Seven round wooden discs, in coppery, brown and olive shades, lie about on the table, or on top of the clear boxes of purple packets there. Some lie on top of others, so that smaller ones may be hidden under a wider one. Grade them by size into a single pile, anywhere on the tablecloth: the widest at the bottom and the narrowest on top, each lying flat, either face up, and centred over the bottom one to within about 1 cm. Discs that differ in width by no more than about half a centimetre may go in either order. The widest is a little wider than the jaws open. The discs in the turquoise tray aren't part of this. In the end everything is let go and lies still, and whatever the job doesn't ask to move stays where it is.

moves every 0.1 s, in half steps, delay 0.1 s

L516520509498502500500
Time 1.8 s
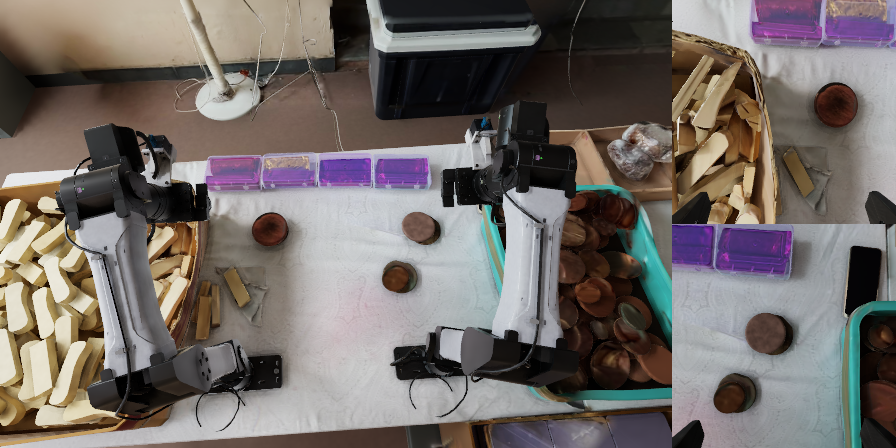C563 R562647343497590544600500507095 L423646333497589546600500509095

L529540516496504500500
L543558524496506500500
L545558528500504502500
L540548532504502502500
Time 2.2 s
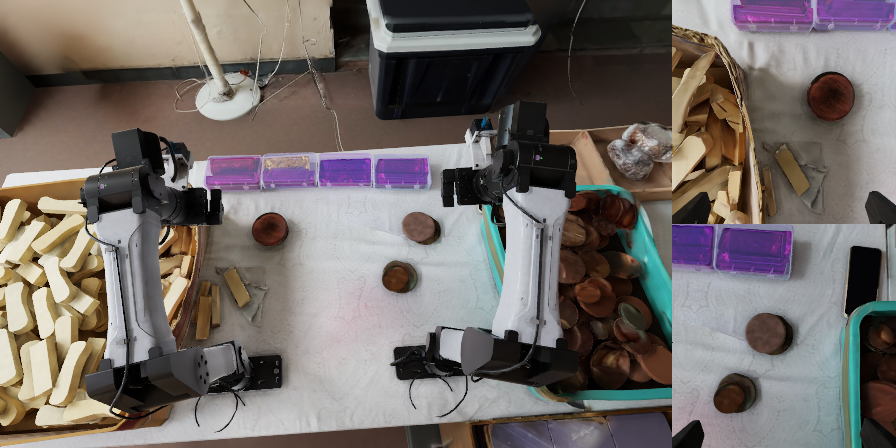C563 R562647343497590544600500507095 L429656335500592539600499503095

L540546536506500502500
L540546538508500502500
L540550538506500502500
L540554538504500502500
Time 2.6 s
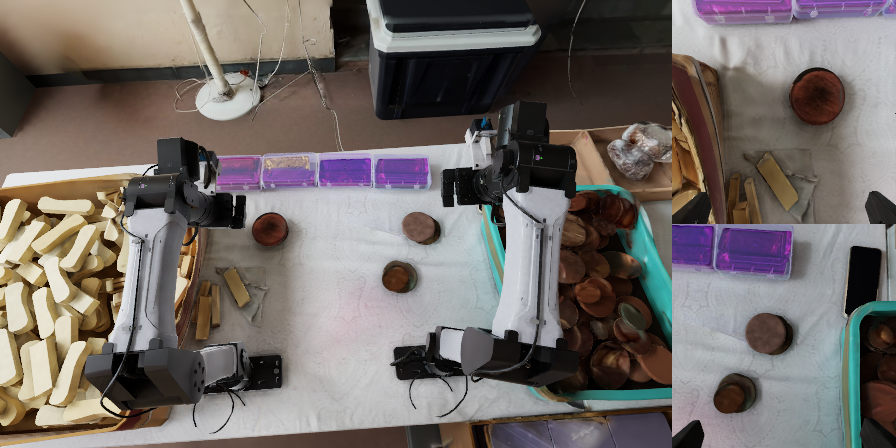C563 R562647343497590544600500507095 L436665338501593538600499499095

L538558540504500502500
L538562538502500502500
L532570536502500502500
L528572534502500500500
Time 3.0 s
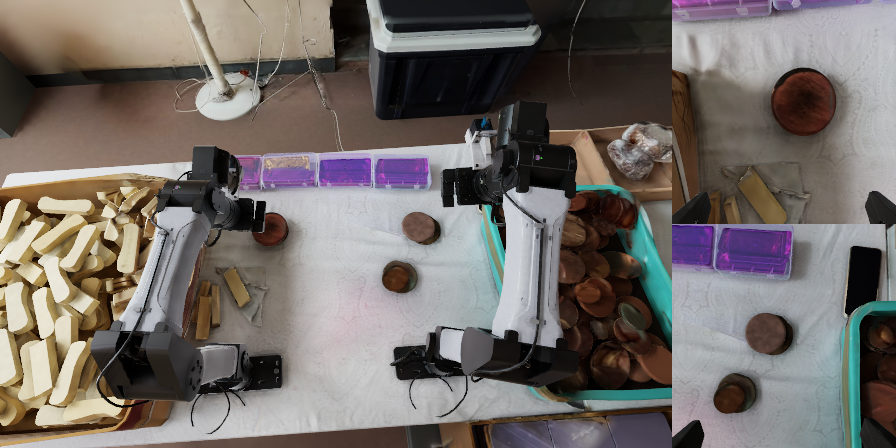C563 R562647343497590544600500507095 L444677342502594535600500496095

L526570531502502500500
L520574529502502500500
L517570527504504500500
L513566523504502500500
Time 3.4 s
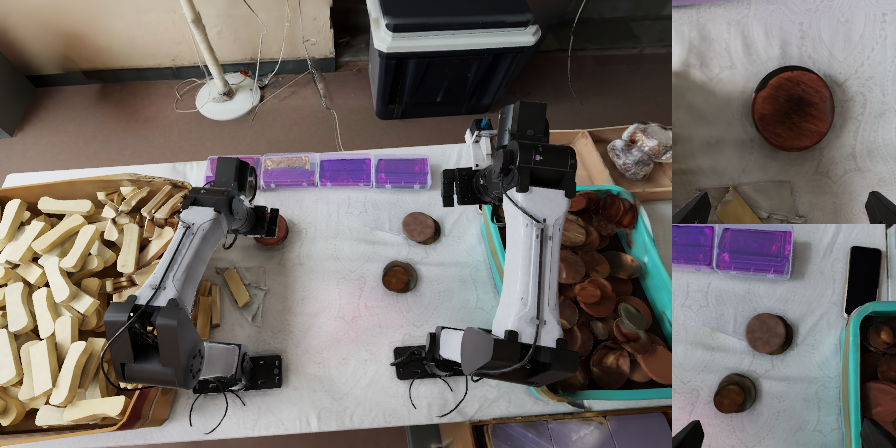C563 R562647343497590544600500507095 L447690344503595532600499494095

L511550521504502500500
L509540521
L505532516504502500500
L503530512
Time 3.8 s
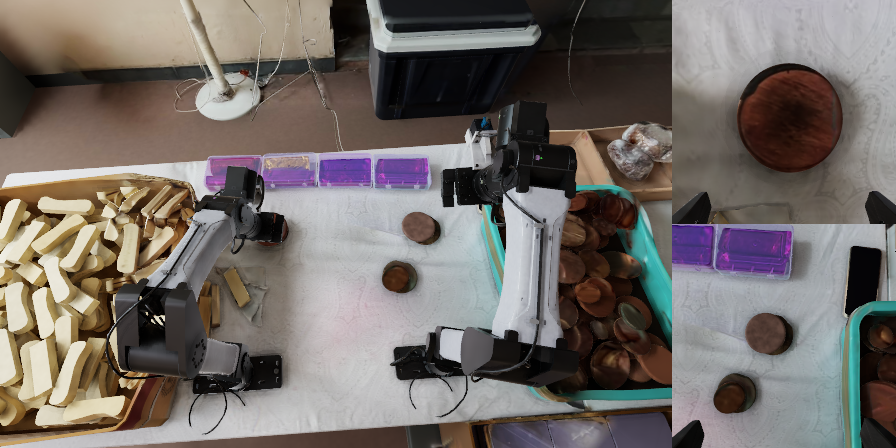C563 R562647343497590544600500507095 L448697346503595532600499493095

L504528508
L504526506
L504524504500502500500
L504522504
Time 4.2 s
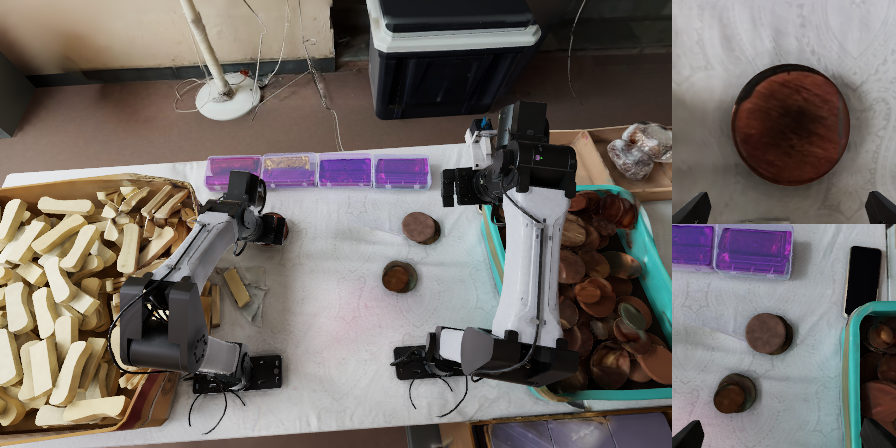C563 R562647343497590544600500507095 L448701347503594533600499493095

L504522504
L504520502
L502514502
L504508502
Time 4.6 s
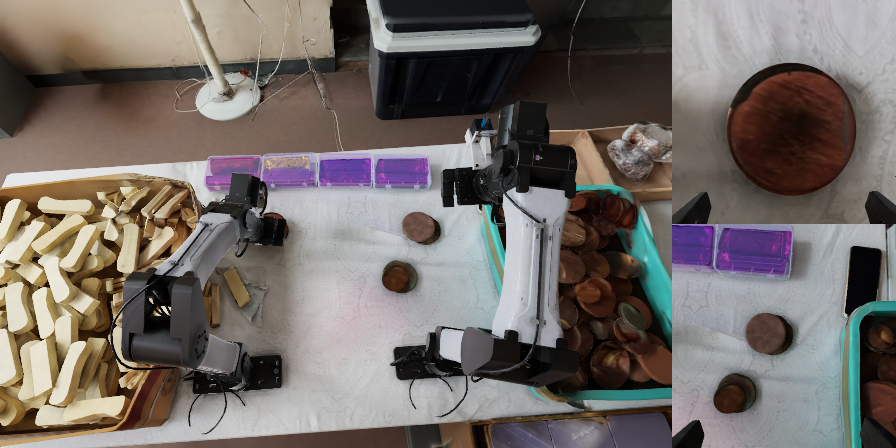C563 R562647343497590544600500507095 L448704347503594533600499493095

L502506502
L502506500
L502508498
L502508498
L502508498
L502506498
L502506498
L502506498
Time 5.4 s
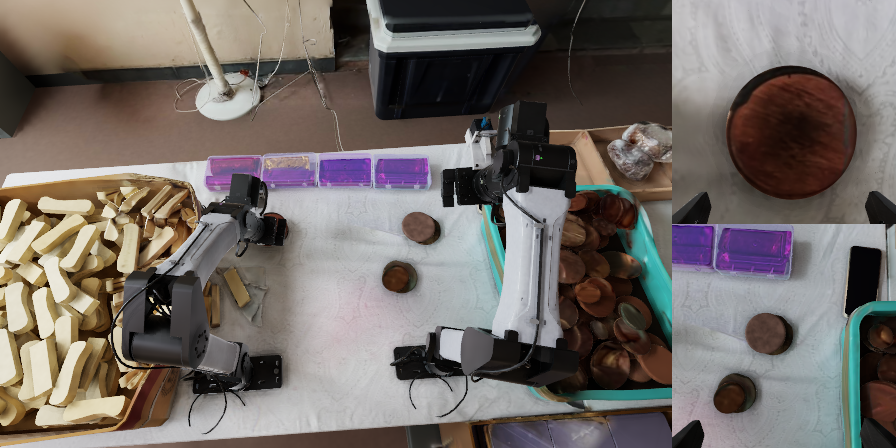C563 R562647343497590544600500507095 L449704347503594533600499493095

L502506498
L502506498
L502506498
L502506498
L502504498
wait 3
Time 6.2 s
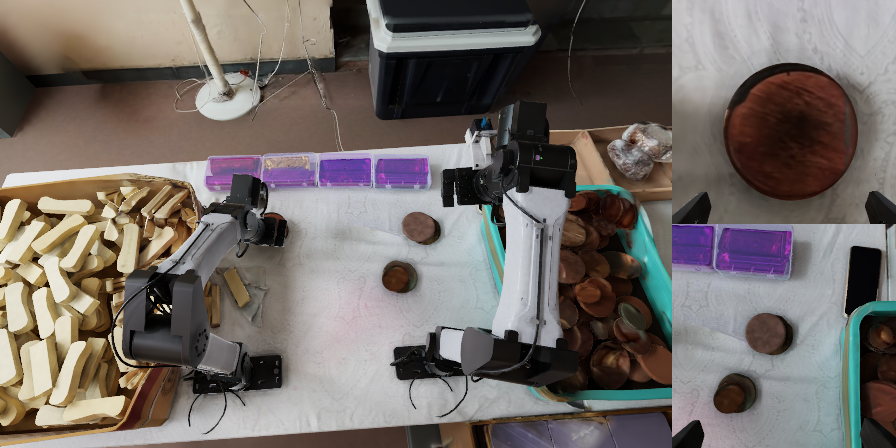C563 R562647343497590544600500507095 L449704347503595533600499492095

hold
L502514500
L504526500
L502524500
L502522506
L501516514
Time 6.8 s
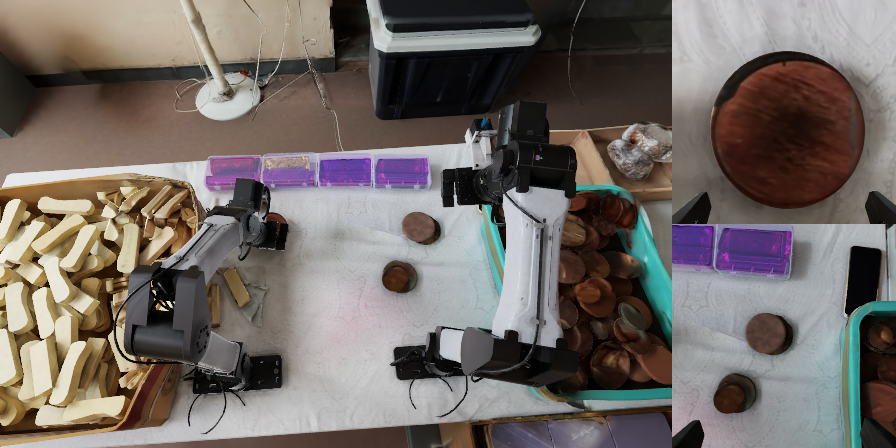C563 R562647343497590544600500507095 L449708346503595531600499491095

L501518514
L501514510
L501508512
L501504516
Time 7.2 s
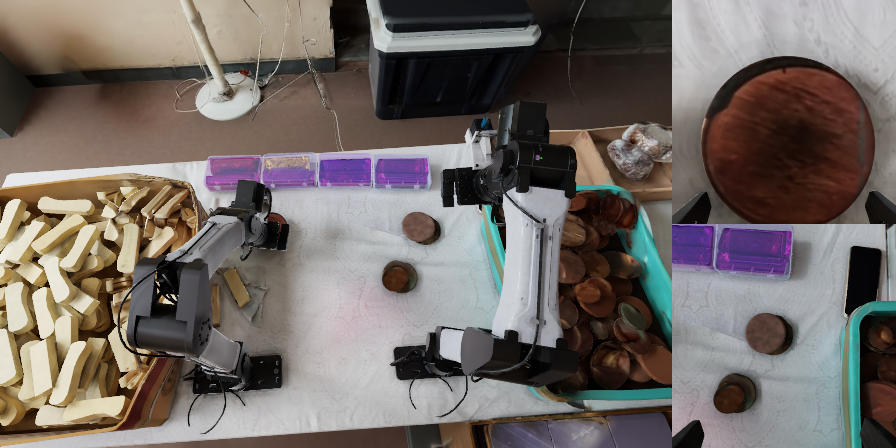C563 R562647343497590544600500507095 L449711348503595532600499491095

L501504520
L503502522
L503496522
L503488522
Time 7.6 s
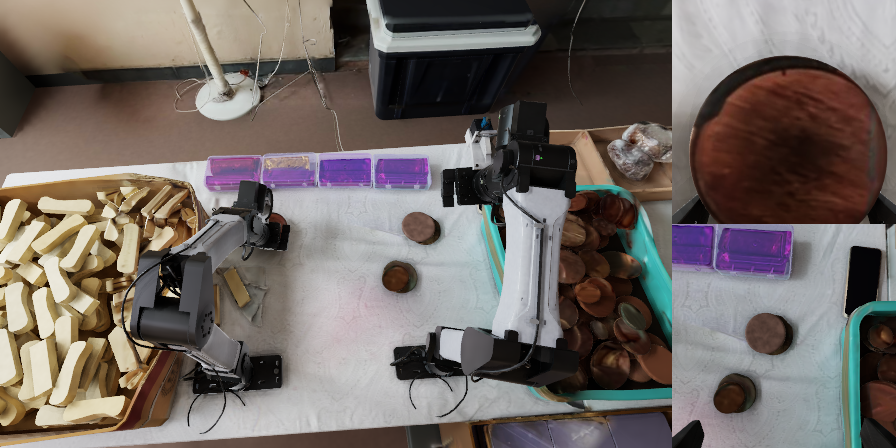C563 R562647343497590544600500507095 L449714348503595530600499491095

L501484522506500500500
L501484518506500500500
L501484518
L501486516
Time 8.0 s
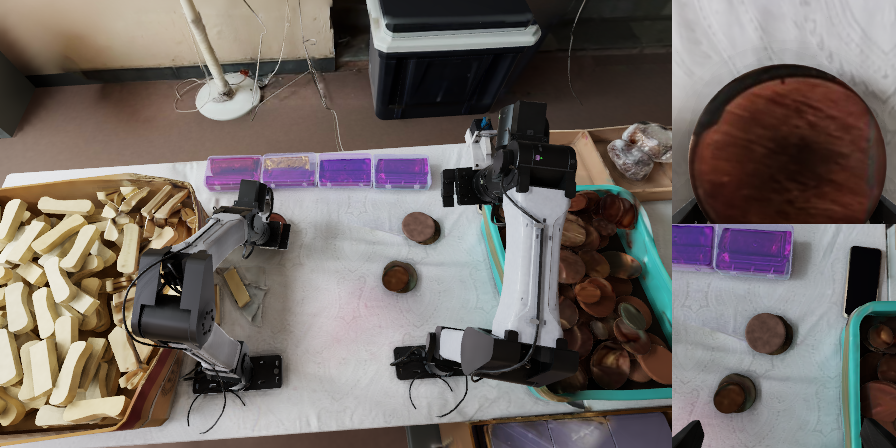C563 R562647343497590544600500507095 L450714349503595530600499491095

L499486516
L499486516
L499486514
L499486516
L499486516
L499486516
L499486516
L499486516
L499488512
L500494506
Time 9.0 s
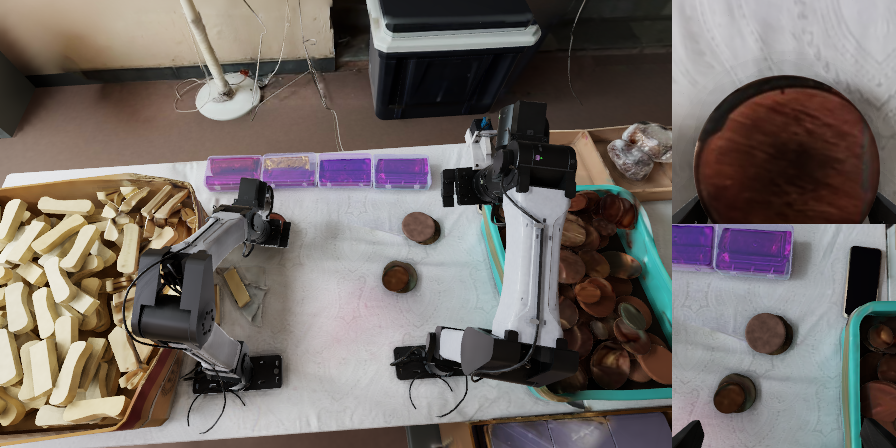C563 R562647343497590544600500507095 L450712351503595532600500491095

hold
hold
L498498500500500500494
L498498500500500500494
L498500500500500500494
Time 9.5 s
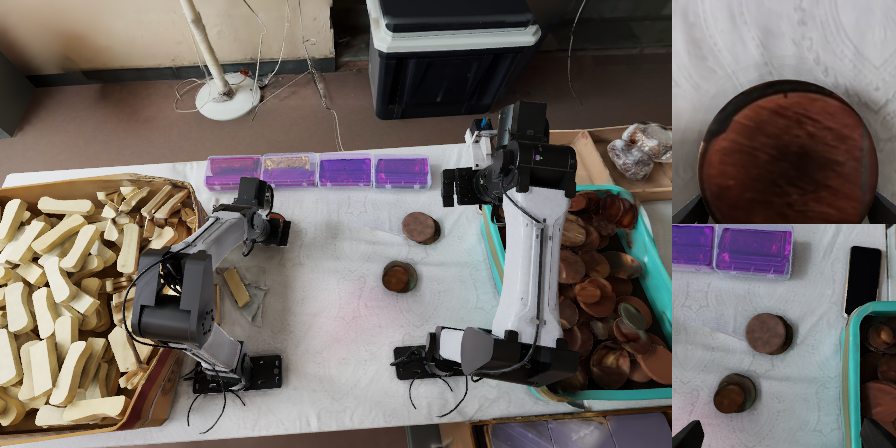C563 R562647343497590544600500507095 L450712351503595532600500491094

L498498500500500500504
L498498500
L510478501500502500500
L520456499500504500500
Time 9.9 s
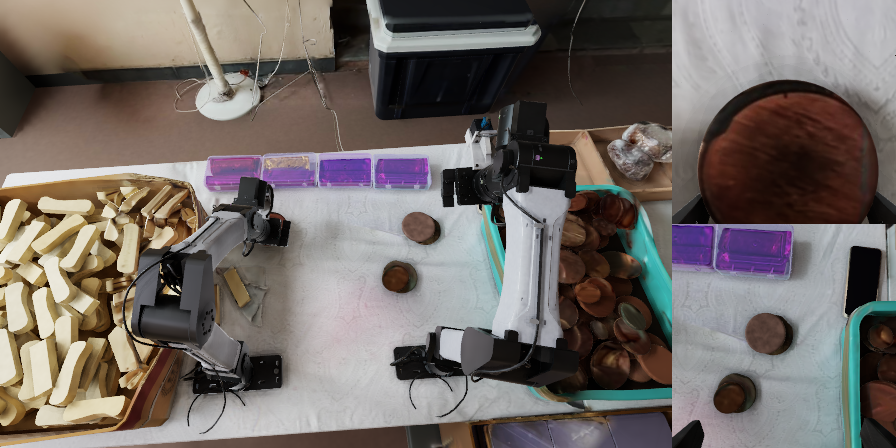C563 R562647343497590544600500507095 L450712351503595532600500491094

L546448494500512500500
L567450488500518500500
L571458482500520500500
L573470480500520500500
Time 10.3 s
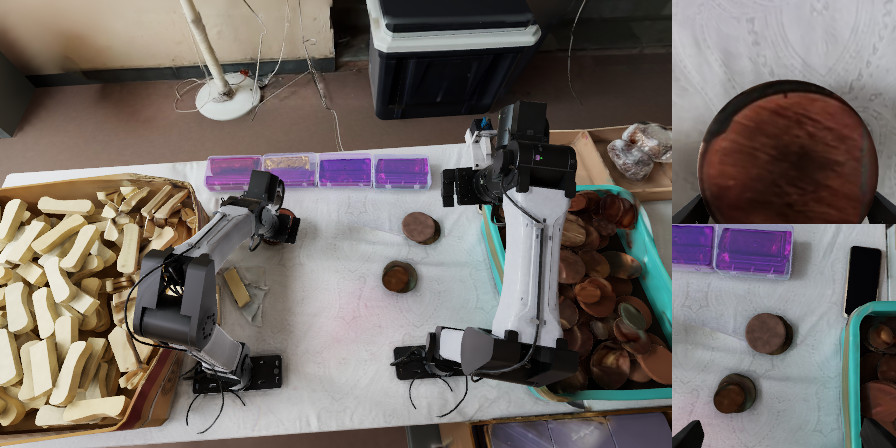C563 R562647343497590544600500507095 L460706351507595531598500479094

L573476482500518500500
L573480484502516498500
L577484488502516498500
L577490488500516498500
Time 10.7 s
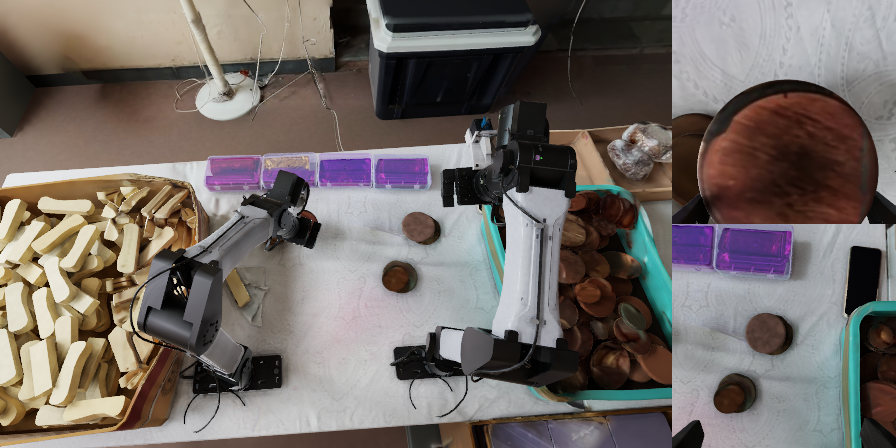C563 R562647343497590544600500507095 L473704348511594531594500466094

L573496490498516500500
L575506490498516500500
L573514488498516500500
L569516490498516500500
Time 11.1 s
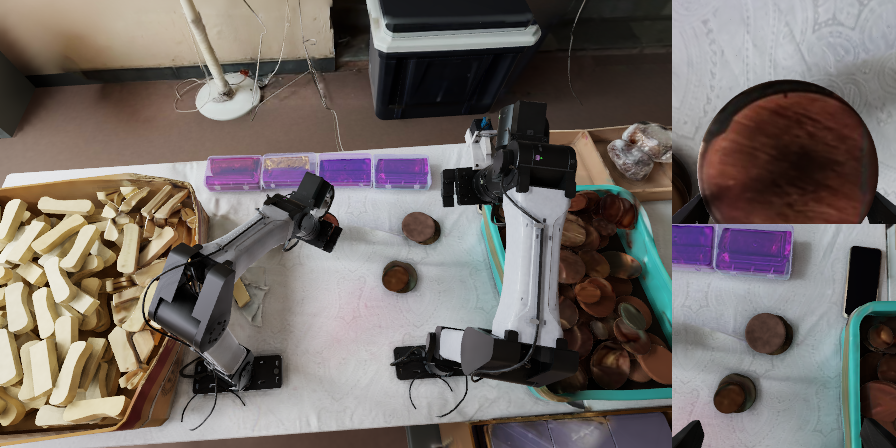C563 R562647343497590544600500507095 L485704347515594529590500456094

L546510496500508500500
L532514504502506498500
L522520507504506496500
L522526507504508498500
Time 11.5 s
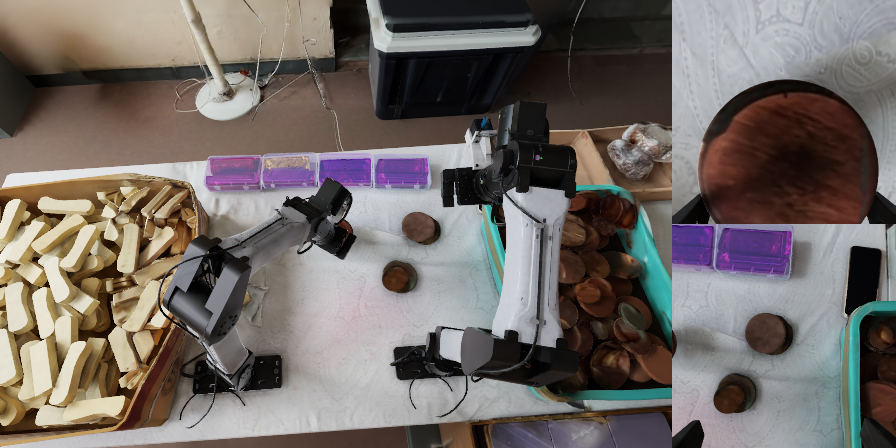C563 R562647343497590544600500507095 L493708345516595527586500449094

L520528503502508498500
L516528497500508498500
L510524495500506498500
L506524494
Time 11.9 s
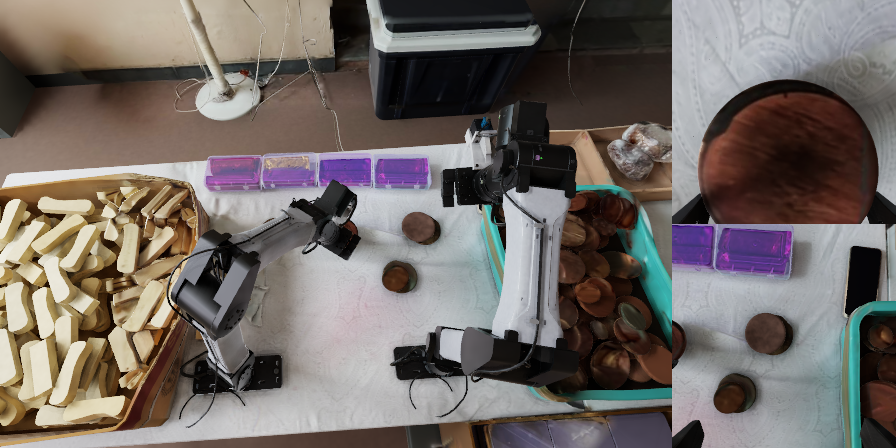C563 R562647343497590544600500507095 L496711347517594528584500446094

L502526492
L500528492
L498528492
L500522494
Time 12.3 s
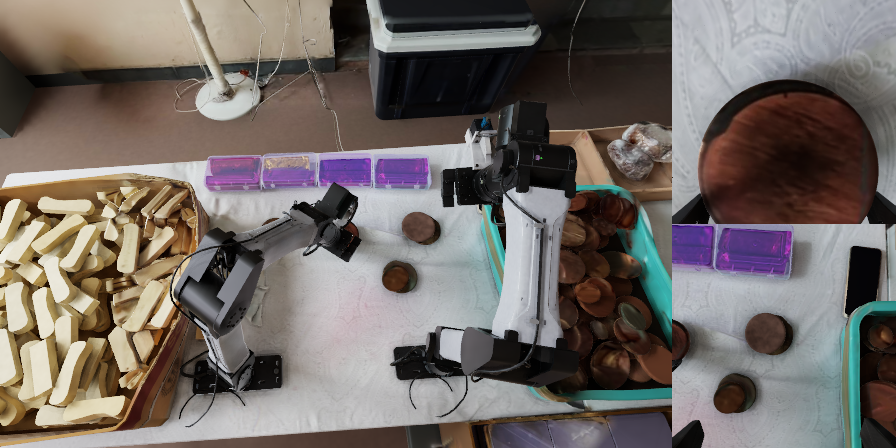C563 R562647343497590544600500507095 L496713346517594528584501446094

L500516494
L500512494
L498510492
L499512490
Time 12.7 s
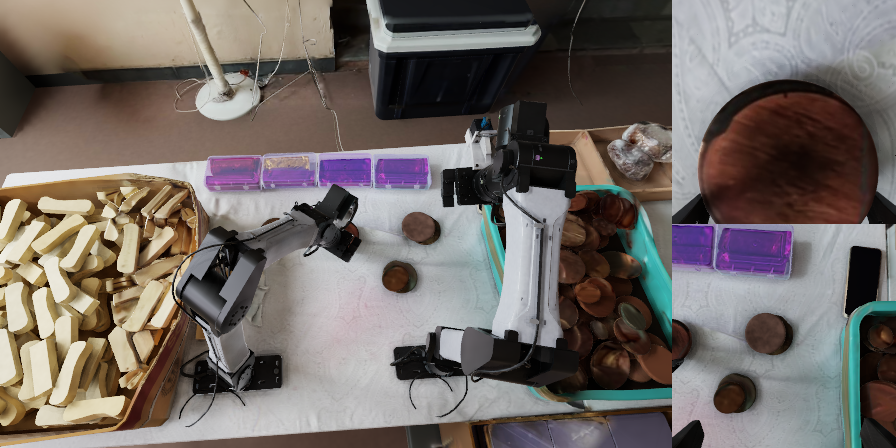C563 R562647343497590544600500507095 L496714347518594528584501446094

L497512490
L497512490
L497512490
L499510490
L497510490
L498508492
L498506494
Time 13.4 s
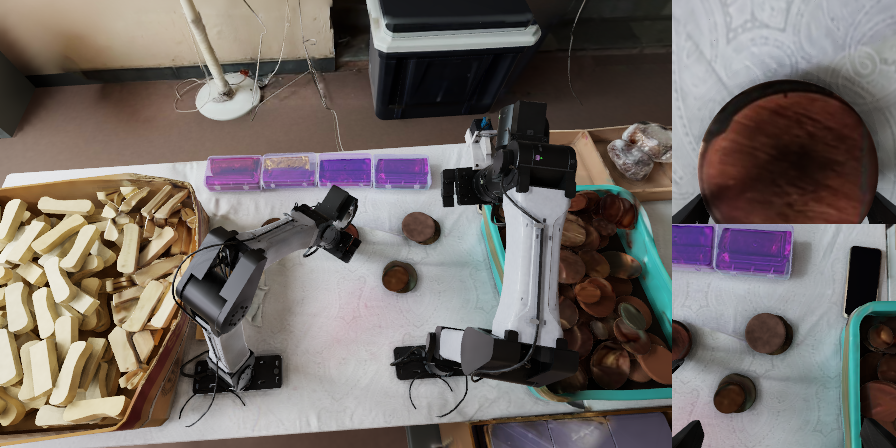C563 R562647343497590544600500507095 L496715347518594528584501446094

L500506494
L500506494
L500506494
L498506494
L500506494
L500506494
L500506494
L500506494
L500506494
L500504496
L500504496
L500504496
L500504496
L498504496
L500508496
L500512496
L500510498498500500514
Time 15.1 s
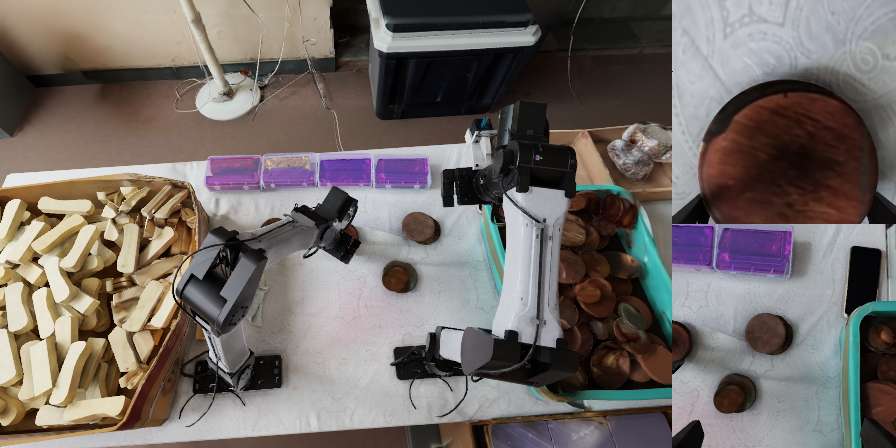C563 R562647343497590544600500507095 L496716346517594528584501445094

L500508498
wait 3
L495474488
L489446479
L484424471
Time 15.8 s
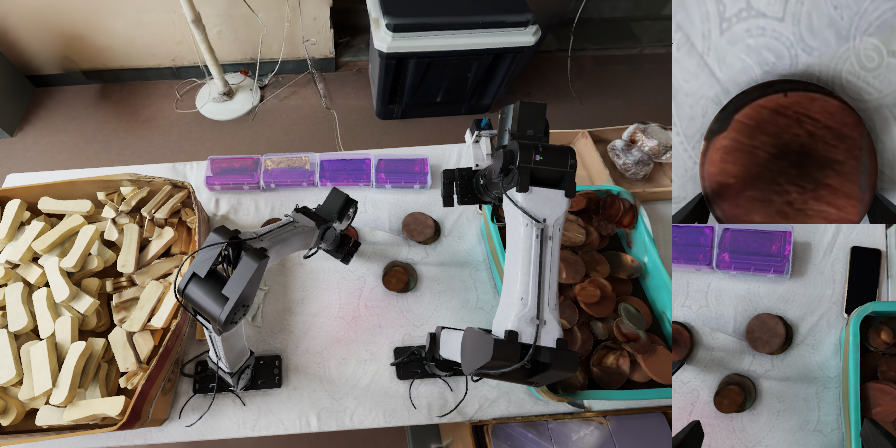C563 R562647343497590544600500507095 L495716345517595527584501445094

R496524504496500500500 L465410476500494498500
R491546510494500500500 L449408485500488500500
R489552509492500500500 L446428491498486500500
R489558515494502500500 L434438496496480502500
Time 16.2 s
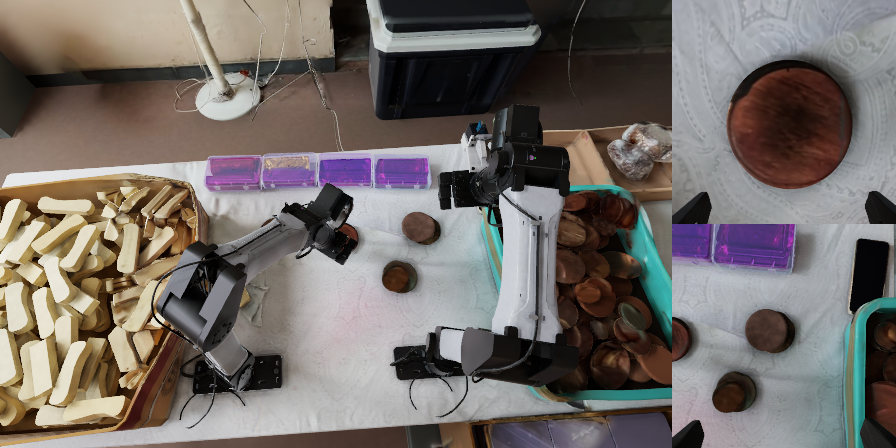C563 R561652344496591540600501508095 L492706343517594528585500447094

R489564521494504498500 L426442496494476502500
R487580521492504498500 L420438496494474502500
R491554520496506498500 L442446497498480500500
R493556524496506500500 L440446497498478500500
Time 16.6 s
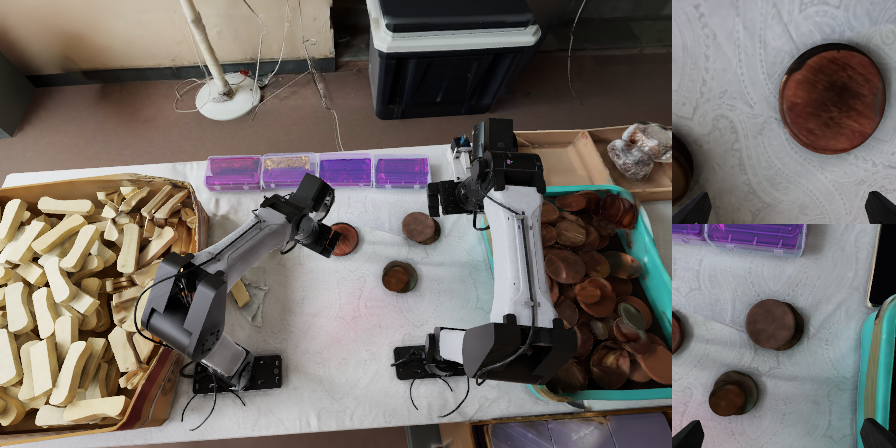C563 R558665345496594534600501509095 L481699343513595528590500456094

R493562526496506500500 L436446495496476500500
R487584523490506499500 L420440498496472500500
R491564520492504498500 L438446497498478500500
R491562524494504498500 L440446493498478500500
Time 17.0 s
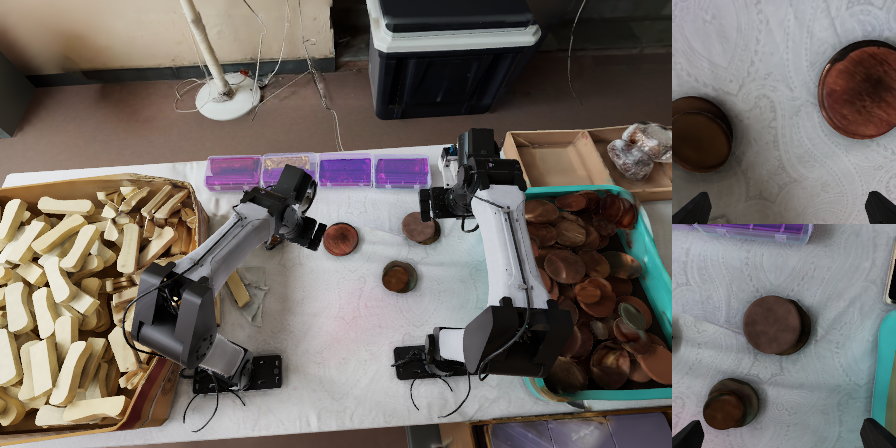C563 R556674347496595530600501508095 L472694344510596527594500465094

R491564524494506498500 L437446489496478500500
R487584521490506497500 L422440492496472500500
R489564515492504500500 L440446491498478500500
R491564518494504500500 L443448489498478500500
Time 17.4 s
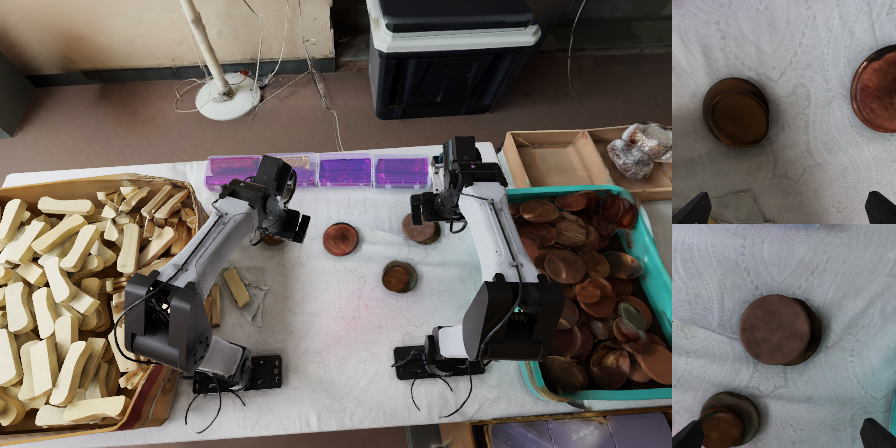C563 R554686349497597523600501508095 L462688344506596526597500477094

R491562520494506498500 L439452487496478500500
R489574517490504497500 L429450488498474500500
R489568513490504497500 L437450489498478500500
R495556510494504498500 L451462485498484500500
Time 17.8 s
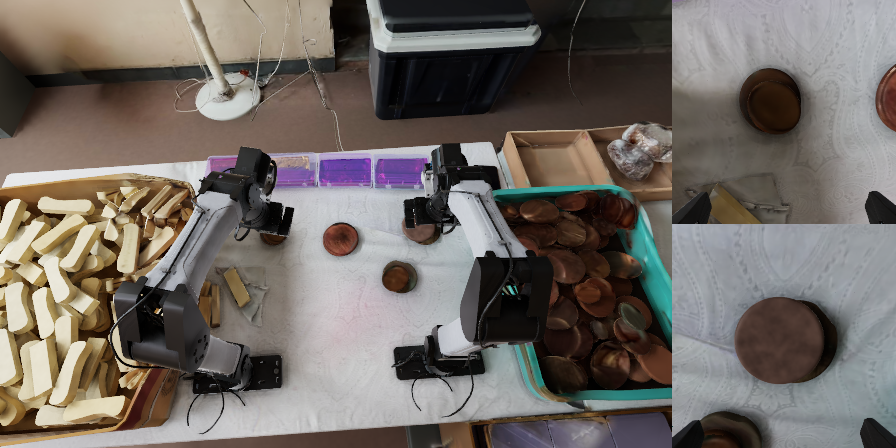C563 R552695352498598520600501507095 L454685344503597525599500486094

R496544508 L461472486500488500500
R498540506496504500500 L465480486500490500500
R498536504494504500500 L471480486500492500500
R498532502494504500500 L475480487500494500500
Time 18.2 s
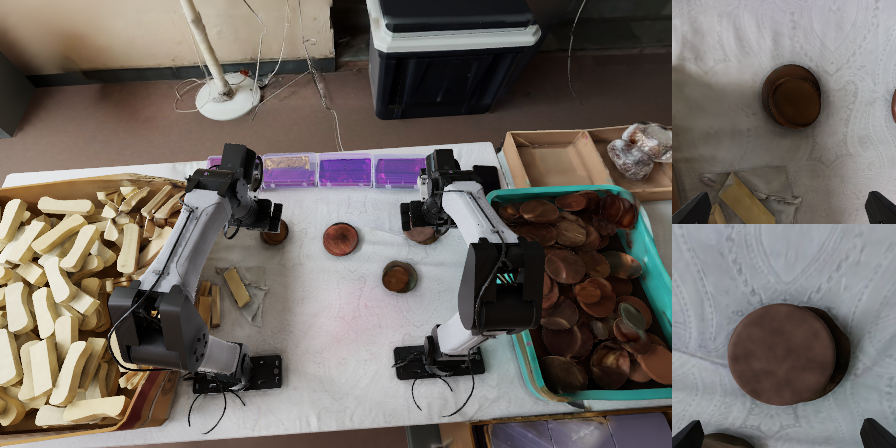C563 R552701353498598519600501507095 L449683344502597524600500492094

R498530498494504500500 L477482487
R496528494 L479482489502494500500
R496528494494502498500 L479482489502494500500
R496528494494502498500 L479482489502494500500
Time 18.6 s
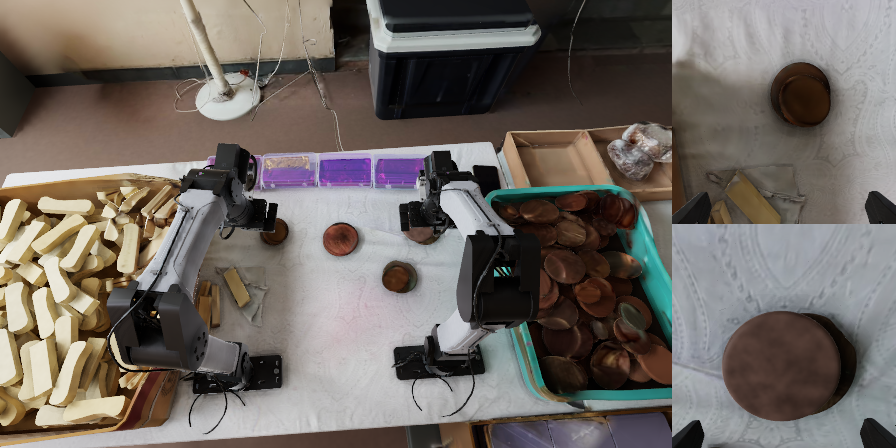C563 R551704354498598518600501506095 L446683344501597524600501494094

R498524494494502498500 L483482489
R500518492 L487482487
R500514492 L491482487
R501512490 L491482487
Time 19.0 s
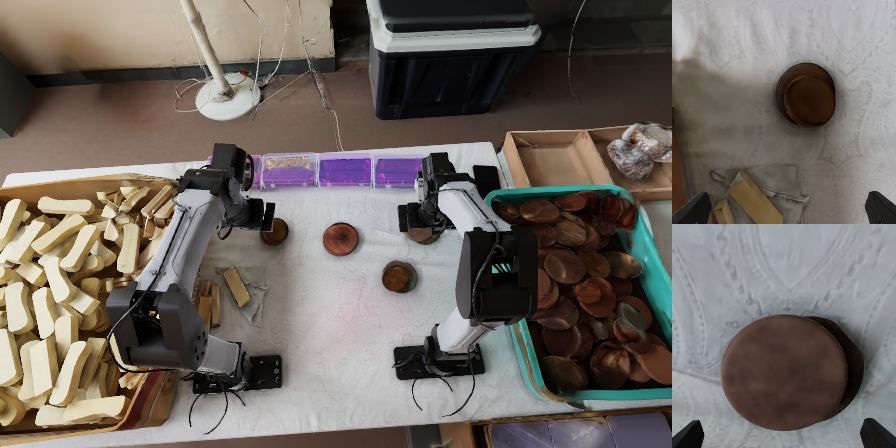C563 R551706355498598518600501506095 L445683344501597524600501495094

R501512490 L491482487
R501512490494502498500 L491482487
R501512490494502500500 L493486490
R501512490494502500500 L496492494
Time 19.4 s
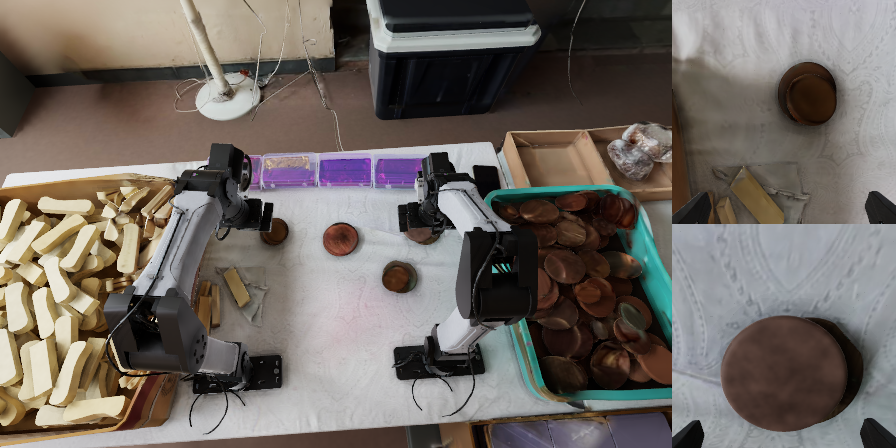C563 R551706355498598518600501506095 L444681343500597525600501496094

R501512490494502500500 L498496498
R501512490
R501512490494502500500
R501512490
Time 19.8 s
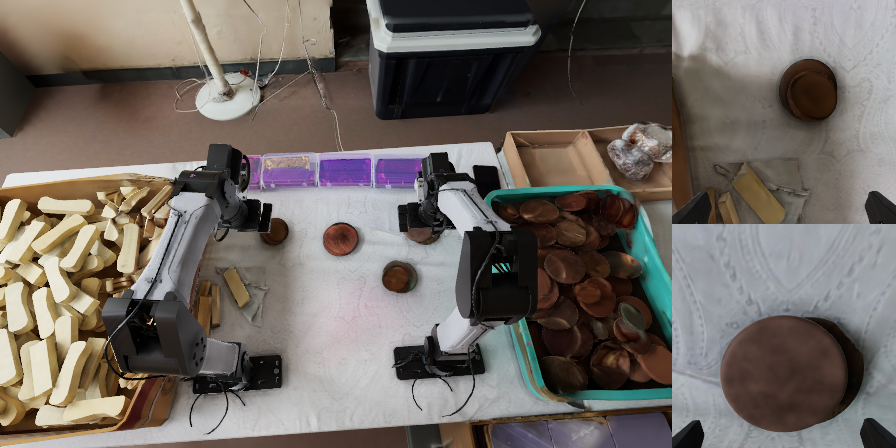C563 R551706355498599517600501506095 L444681342500597524600501496094

R500508492
R500504494
R500502496
R500502496
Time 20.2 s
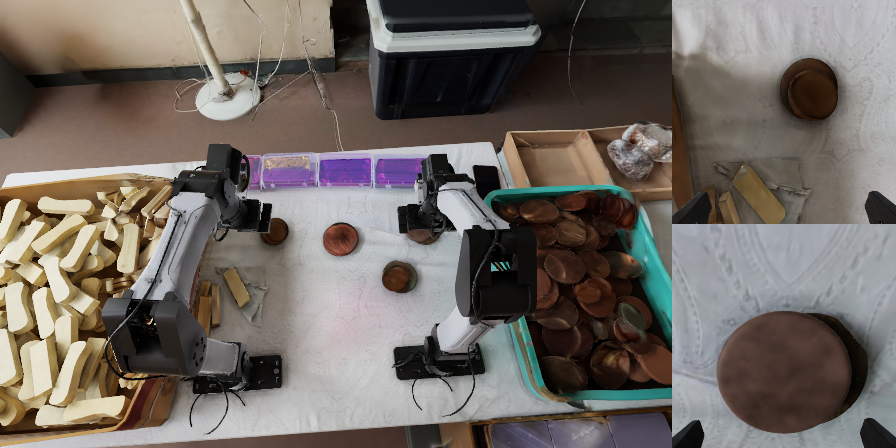C563 R551707354498599516600501505095 L444681342500597524600501496094

R500502496
hold
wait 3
R502512500
R502522500
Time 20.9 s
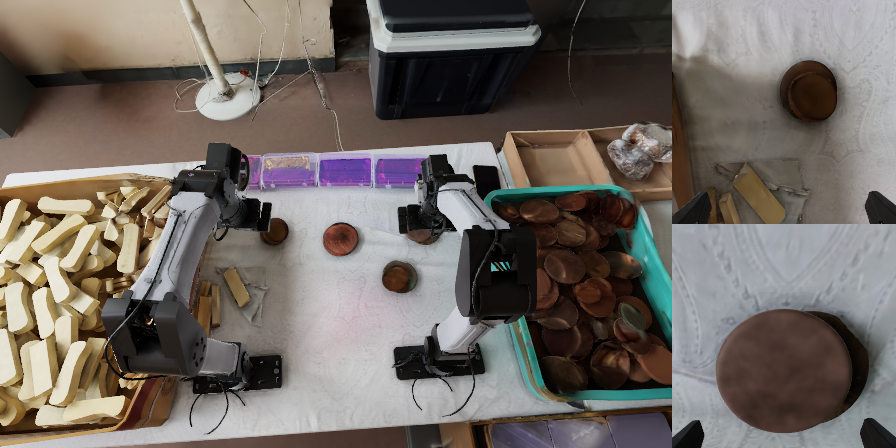C563 R551708354498599515600501505095 L444680343500597525600501496094

R502522500
R501518510
R503514520
R503514522
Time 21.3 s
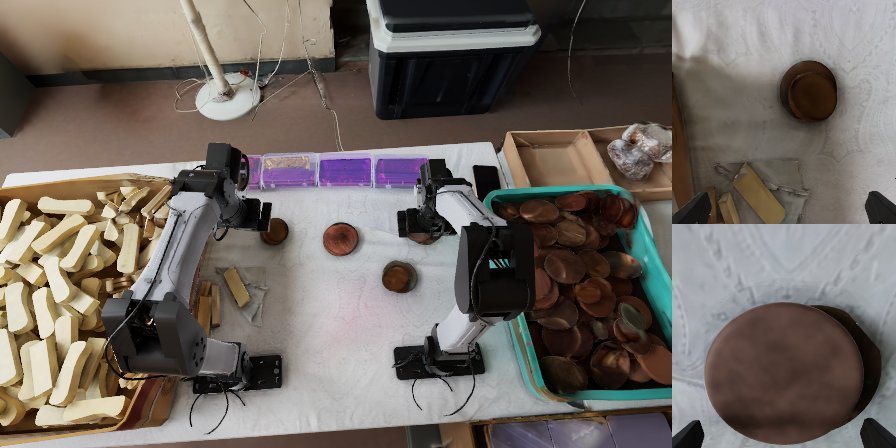C563 R551711353498599514600501505095 L444680343500597525600501496094

R501508518
R501502522
R503498524
R502498528
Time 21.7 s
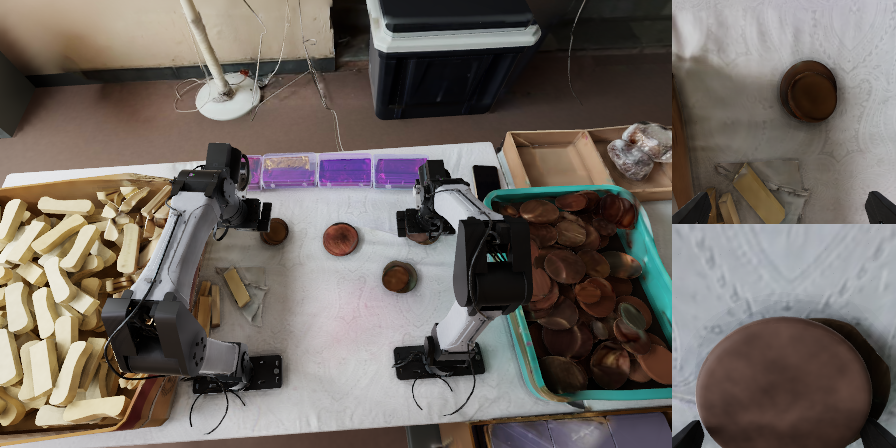C563 R551714354498599513600501505095 L444681343500597525600501496094

R502494532
R500492530506500498500
R501492522
R501492518
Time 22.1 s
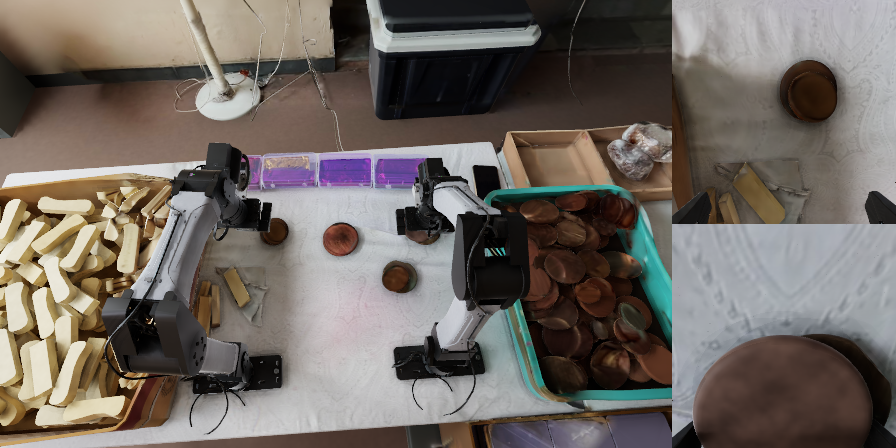C563 R551714356499599513600501505095 L444681343500597525600501496094

R501492516
R501492516
R501492516
R501492516
R501492516
R499492514
R499494510
R500498504
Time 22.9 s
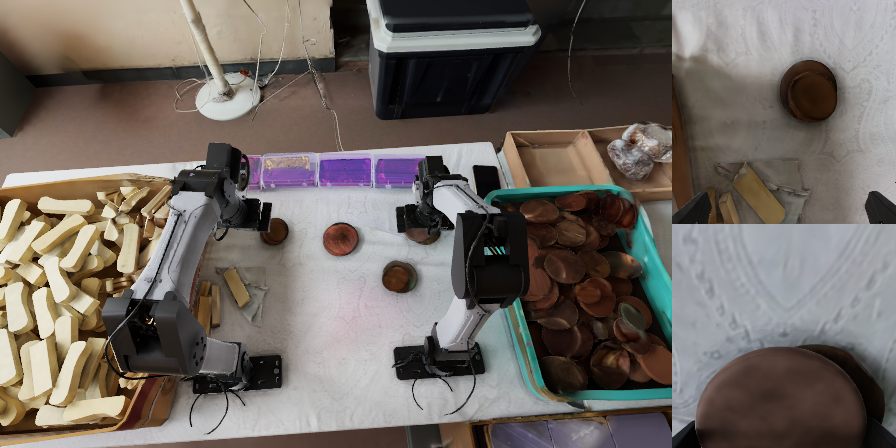C563 R551714358499599515600500505095 L444681343500597525600501496094

hold
hold
R500498500500500500494
R500498500500500500494
R500498500500500500489
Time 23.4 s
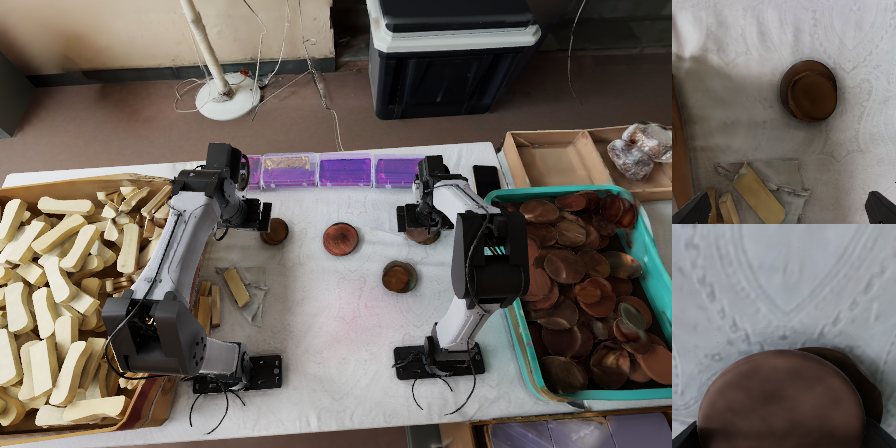C563 R551714358499599515600500505090 L444681343500597525600501496094

R500498500500500500489
R500498500500500500494
R500498502500500500494
R488474499500496500494
